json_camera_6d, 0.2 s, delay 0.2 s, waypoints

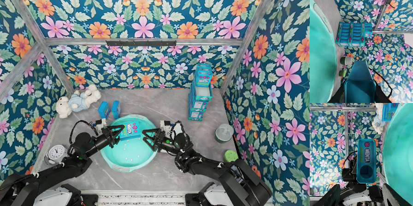R -46 153 754, -93 -30 23, -1 63 78, 66. L -156 126 786, 78 -46 42, 2 -66 -76, 33. Camera 905, 0 -63 -78
{"right": {"position": [-0.046, 0.153, 0.754], "rotation": [0.379, -0.721, 0.581, -0.006, 0.626, 0.780], "gripper": 0.066}, "left": {"position": [-0.156, 0.126, 0.786], "rotation": [-0.627, -0.595, 0.502, 0.017, -0.655, -0.755], "gripper": 0.033}}

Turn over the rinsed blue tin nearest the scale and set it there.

{"right": {"position": [-0.045, 0.154, 0.754], "rotation": [0.373, -0.724, 0.580, -0.004, 0.624, 0.782], "gripper": 0.066}, "left": {"position": [-0.158, 0.125, 0.780], "rotation": [-0.628, -0.606, 0.489, 0.009, -0.633, -0.774], "gripper": 0.023}}
